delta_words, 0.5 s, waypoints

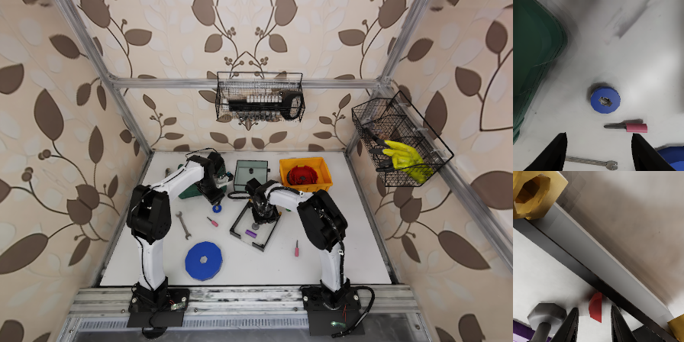R 36 863 415, -1 100 0, 97 1 26, 32. L -188 800 492, 1 100 3, 69 1 -72, 61. Camera 885, 0 78 63, 100 0 0

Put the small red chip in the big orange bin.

R tipaway 0 close 1 L right 3 down 8 near 4 tipnear 1 cw 1 tipleft 1 open 1
